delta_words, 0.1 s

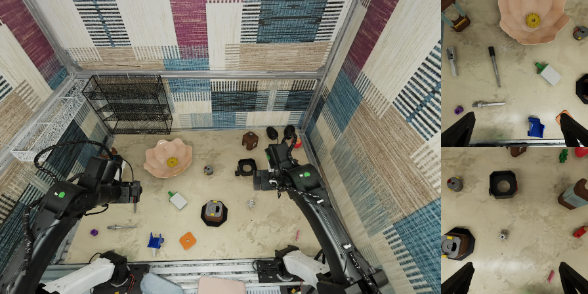R 171 638 379, -2 86 52, 100 0 4, 93. L -334 634 337, 1 85 53, 100 -1 0, 93. Camera 893, -1 77 64, 100 1 0

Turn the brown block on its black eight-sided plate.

R right 2 up 3 near 3 cw 1 L left 4 up 2 near 4 tipnear 1 ccw 1 tipleft 1
